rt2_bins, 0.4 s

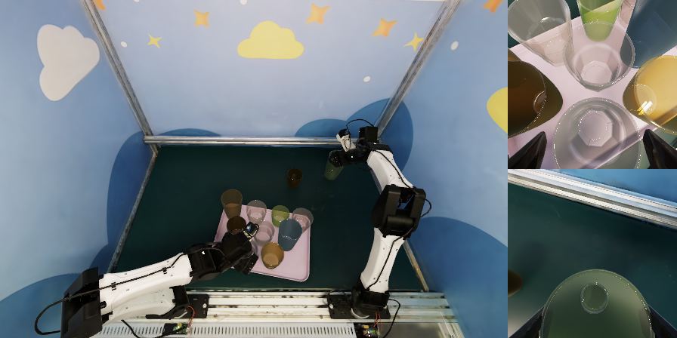R 556 -330 152, 59 21 -78, 33 -94 0, 82. L 162 81 103, 49 -41 -77, -64 -77 -1, 94. Camera -115 65 879, 64 -1 -77, 0 -100 2

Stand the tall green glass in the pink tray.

0 62 159 158 127 128 134 72 158 107 176 120 119 115 13
